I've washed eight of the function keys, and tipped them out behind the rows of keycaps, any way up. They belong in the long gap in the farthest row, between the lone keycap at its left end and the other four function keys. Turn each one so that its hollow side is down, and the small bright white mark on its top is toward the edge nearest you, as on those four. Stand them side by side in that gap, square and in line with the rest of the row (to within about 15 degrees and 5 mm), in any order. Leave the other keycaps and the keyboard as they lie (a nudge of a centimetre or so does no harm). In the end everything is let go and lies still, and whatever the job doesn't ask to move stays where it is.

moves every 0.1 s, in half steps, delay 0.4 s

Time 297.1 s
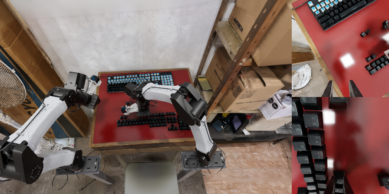C556 R494710359498600501492499600019 L435676364522587544590500456026

hold
hold
R496476503503500505500
R495456505508500511500
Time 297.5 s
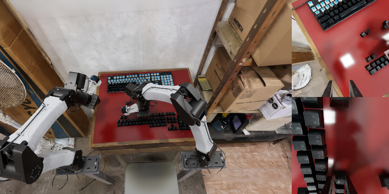C556 R494710359499600500492500600022 L435676364522587544590500456026

R495446507511500512500
R493436507513500514500
R486428509504502530500 L509506504501516514500
R479428508493504546500 L518510509501534526500
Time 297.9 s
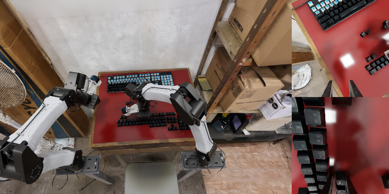C556 R494711359499600499492501600022 L435676364522587544590500456026

R495420526489512566500 L542520518501564545500
R509412543490518580500 L559524529502586557500
R522404557498520590500 L571526536503604563500
R523400563507518594500 L573528538503610565500
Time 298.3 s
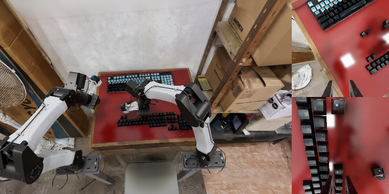C556 R493703360489599501493499600022 L436677364520588543587503451026

R531408559515514593500 L571532536501614565500
R534414556522512587500 L570534534499618566500
R534430546523510571500 L568538533497620564500
R530442537524506556500 L568542533495620564500
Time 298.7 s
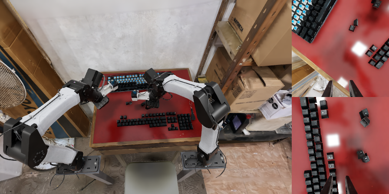C556 R502693368454589499509506599022 L448682368514593533551522417026

R516452527523502542500 L566548533493624565500
R506458519521500532500 L564554532491628567500
R500462512519498523500 L559560529493606555500
R500466510516498517500 L556564525494582542500
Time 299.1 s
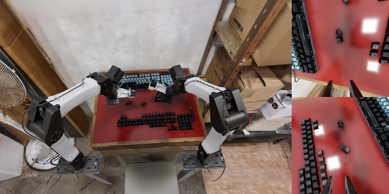C556 R512688375429570509520507598022 L462688374503596528488528405026

R497468507515498511500 L531560510492550528500
R497472505514498509500 L511552502490528520500
R496474503512498508500 L500538500493514514500
R496474501512498508500 L500530502494508509500
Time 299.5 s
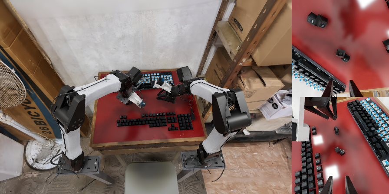C556 R514687376422562512520506598022 L474696379492596527434516426026

R496474503512498508500 L500522502495504507500
R496474503511500506500 L501518504495502505500
R496478503509500506500 L501514504
R498486502507500503500 L500512502
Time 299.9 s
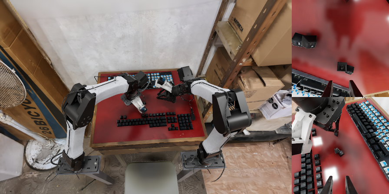C556 R514686377422561513520506598022 L475702379488596525426508434026

L500514498497502505500
L500514498497502505500
L500514498
L498508500
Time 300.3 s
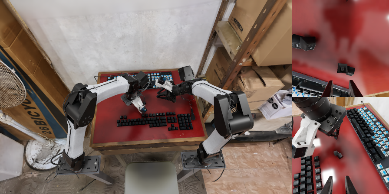C556 R513683377420558515519501598022 L475702379488596525425508434026

hold
hold
hold
hold
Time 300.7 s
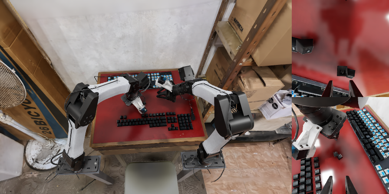C556 R513683377420558516519501598022 L475704379487596524425506434026

hold
hold
hold
L500508498498500500500
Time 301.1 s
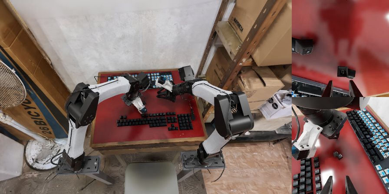C556 R513683377420558516519501598022 L475704379486596524425506434026

L497516496496500503500
L497518496
L498518498
L500516498496500503500
L500516498
L500518500496500503500
L500516500
